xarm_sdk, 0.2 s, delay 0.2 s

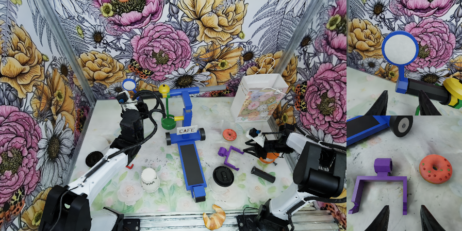R 326 -316 74, 37 65 -66, 87 -49 0, 44. L 424 215 322, 99 10 -1, 10 -93 35, 44. Camera -109 72 860, 64 -2 -77, -3 -100 0
right.set_servo_cartesian([325.9, -316.3, 74.0, 179.7, -48.7, 61.0])
right.set_gripper_position(397)
left.set_servo_cartesian([424.3, 214.9, 322.0, 91.7, -69.6, 94.4])
left.set_gripper_position(399)

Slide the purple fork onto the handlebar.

right.set_servo_cartesian([337.6, -295.2, 36.8, 179.9, -48.3, 60.1])
right.set_gripper_position(388)
left.set_servo_cartesian([424.3, 215.0, 322.0, 92.1, -69.6, 94.1])
left.set_gripper_position(397)
